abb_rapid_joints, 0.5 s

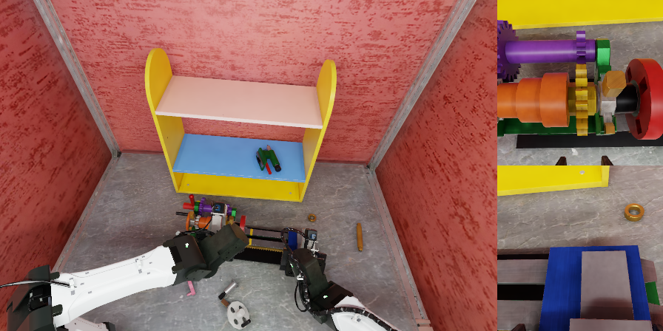R joints 35 63 20 3 28 27, 283 -201 98, 82 0 -58, -5 -100 -7, 80. L joints -58 88 68 -39 -35 -44, 278 41 185, 71 -5 -70, -7 -100 0, 22. Camera -60 -33 882, 66 0 -75, 4 -100 3
T_ROB_R: MoveAbsJ [35.1,63.5,20.3,2.6,27.5,27.4], vmax, fine, tool0;
T_ROB_R: g_MoveTo 79.9;
T_ROB_L: MoveAbsJ [-58.0,88.0,67.9,-38.8,-35.2,-44.3], vmax, fine, tool0;
T_ROB_L: g_MoveTo 22.3;

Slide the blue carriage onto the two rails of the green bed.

T_ROB_R: MoveAbsJ [46.8,76.6,28.8,-2.5,40.2,38.4], vmax, fine, tool0;
T_ROB_R: g_MoveTo 78.8;
T_ROB_L: g_MoveTo 22.4;
